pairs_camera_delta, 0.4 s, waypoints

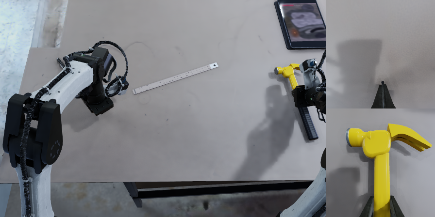R 463 -56 969, -6 -19 98, 99 -14 4, 22. L -214 7 940, -8 48 87, 62 71 -33, 0. Camera 874, 2 -44 -90

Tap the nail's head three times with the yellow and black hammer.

R: position x=-5 y=+8 z=+0 rotation rx=-2.3 ry=-1.7 rz=+0.9 grip=-22 | L: position x=+0 y=+3 z=-1 rotation rx=-0.6 ry=-0.3 rz=+0.5 grip=-1
